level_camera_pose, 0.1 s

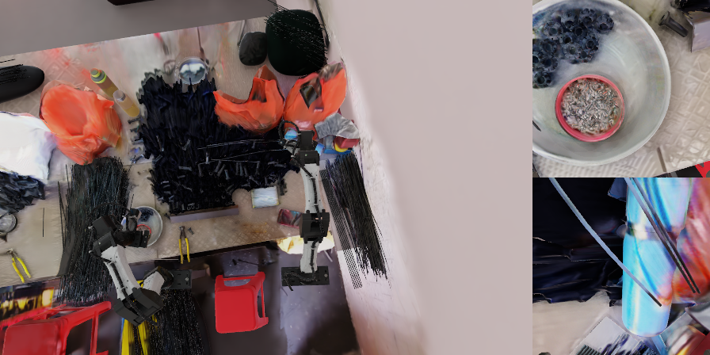R 165 1261 464, 7 89 44, 44 -43 79, 85. L -534 1282 104, 5 97 24, 99 0 -17, 93. Camera 1419, 0 96 26, 100 0 0
R541815366507589544544457579085 L367821276505597524599500483093

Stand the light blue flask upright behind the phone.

R542817371514588546546453575084 L367821276505597524599500483094
